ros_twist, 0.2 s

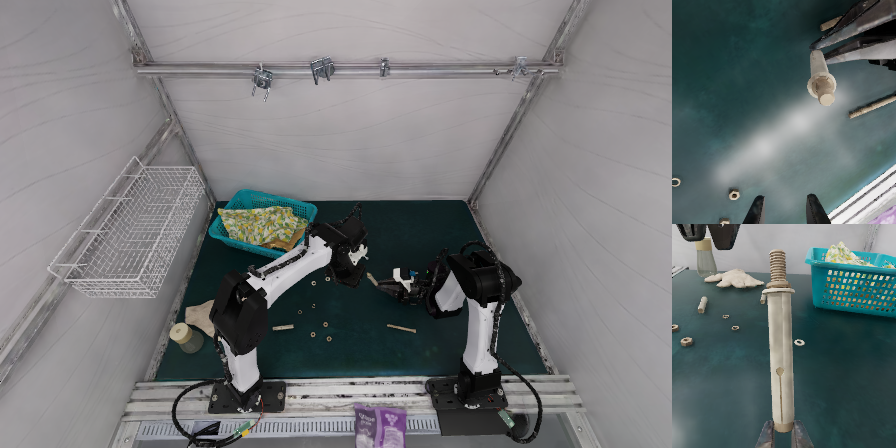R 305 -90 58, 16 98 -10, 99 -15 7, 10. L 264 8 149, 2 -31 -95, -51 -82 26, 23. Camera -126 68 882, 65 -2 -76, -2 -100 1

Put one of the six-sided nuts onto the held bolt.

right_twist: {linear: {x: 0.000, y: 0.000, z: 0.000}, angular: {x: 0.00, y: 0.00, z: 0.00}}
right_gripper: {position: 0.000}
left_twist: {linear: {x: -0.058, y: 0.086, z: -0.101}, angular: {x: 0.31, y: 0.06, z: 0.06}}
left_gripper: {position: 0.024}
